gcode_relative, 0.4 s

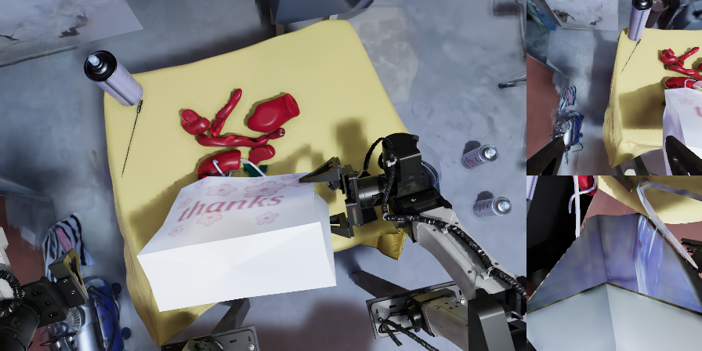R 262 -44 159, 4 99 -11, -87 -2 -49, 92. L 244 366 354, 61 6 -79, 9 -100 -1, 93. Camera 209 16 928, 16 2 -99, -21 -98 -5

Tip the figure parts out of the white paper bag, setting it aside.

T1 G91 G1 X-11.2 Y-1.0 Z16.0 A0.8 B-4.9 C-0.5 S51.9
T2 G91 G1 X0.0 Y0.0 Z0.0 A0.0 B0.0 C0.0 S94.0
